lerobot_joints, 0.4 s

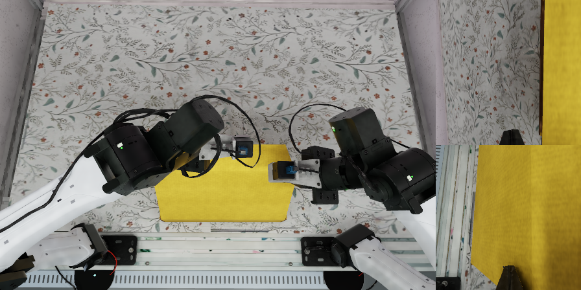R joints 28 58 64 -74 -30 -58, 135 -135 220, 7 59 -80, 100 1 9, 0. L joints -57 81 83 -59 -12 43, 219 31 253, 49 -34 -80, -85 1 -53, 0. Camera -6 11 867, 31 -1 -95, 1 -100 1
{"right_j1.pos": 27.7, "right_j2.pos": 57.6, "right_j3.pos": 64.2, "right_j4.pos": -73.9, "right_j5.pos": -30.1, "right_j6.pos": -57.9, "right_grip.pos": 0, "left_j1.pos": -56.8, "left_j2.pos": 80.7, "left_j3.pos": 83.1, "left_j4.pos": -58.9, "left_j5.pos": -12.4, "left_j6.pos": 43.2, "left_grip.pos": 0}

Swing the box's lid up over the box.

{"right_j1.pos": 27.8, "right_j2.pos": 57.3, "right_j3.pos": 64.1, "right_j4.pos": -73.3, "right_j5.pos": -30.3, "right_j6.pos": -57.7, "right_grip.pos": 0, "left_j1.pos": -56.8, "left_j2.pos": 79.4, "left_j3.pos": 81.8, "left_j4.pos": -58.9, "left_j5.pos": -12.7, "left_j6.pos": 42.5, "left_grip.pos": 0}
